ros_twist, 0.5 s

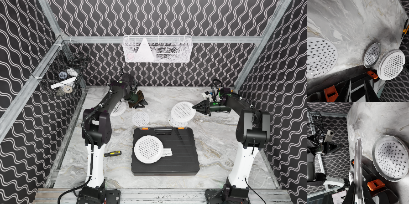R 446 -197 133, 18 92 -34, -4 -34 -94, 12. L 469 99 138, 16 -61 -77, 21 -75 63, 25. Camera -123 48 879, 64 0 -77, 0 -100 0

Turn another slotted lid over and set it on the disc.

right_twist: {linear: {x: 0.002, y: 0.003, z: -0.006}, angular: {x: 0.01, y: 0.00, z: 0.00}}
right_gripper: {position: 0.000}
left_twist: {linear: {x: -0.001, y: -0.004, z: 0.000}, angular: {x: 0.00, y: 0.00, z: 0.00}}
left_gripper: {position: 0.024}
